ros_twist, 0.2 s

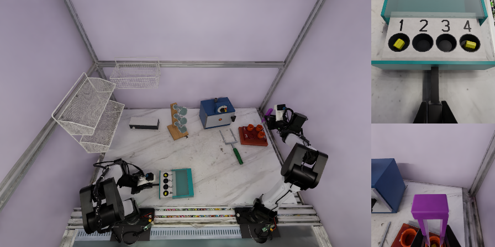R 490 -455 190, 91 21 -35, 22 -98 -2, 21. L 142 239 29, 5 -68 -73, -100 -7 0, 14. Camera -120 54 882, 63 -1 -78, -1 -100 1

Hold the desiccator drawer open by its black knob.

right_twist: {linear: {x: 0.002, y: 0.000, z: -0.040}, angular: {x: 0.00, y: 0.00, z: 0.00}}
right_gripper: {position: 0.022}
left_twist: {linear: {x: 0.000, y: 0.000, z: 0.000}, angular: {x: 0.00, y: 0.00, z: 0.00}}
left_gripper: {position: 0.008}
